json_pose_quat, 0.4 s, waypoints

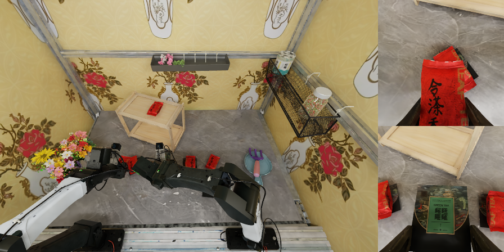R 283 67 111, 68 10 -73, 10 -99 -4, 76. L 281 267 92, 56 -5 -83, -13 -99 -2, 51. Camera -60 -61 799, 64 0 -77, -1 -100 -1
{"right": {"position": [0.283, 0.067, 0.111], "rotation": [0.036, -0.930, -0.038, -0.365], "gripper": 0.076}, "left": {"position": [0.281, 0.267, 0.092], "rotation": [0.009, 0.954, -0.064, 0.293], "gripper": 0.051}}

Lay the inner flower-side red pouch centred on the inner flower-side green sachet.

{"right": {"position": [0.303, 0.084, 0.035], "rotation": [-0.005, -0.937, -0.013, -0.350], "gripper": 0.071}, "left": {"position": [0.272, 0.299, 0.092], "rotation": [0.034, 0.949, -0.110, 0.295], "gripper": 0.046}}
